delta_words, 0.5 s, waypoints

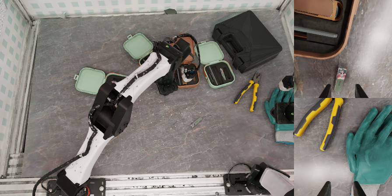R 432 779 256, -2 94 34, 100 0 3, 30. L 53 850 374, 1 100 -3, 29 -3 -96, 33. Camera 880, -2 93 37, 100 2 0

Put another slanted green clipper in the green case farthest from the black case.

R right 0 tipaway 0 close 1 L down 10 away 7 tipaway 2 ccw 1 tipleft 1 open 1
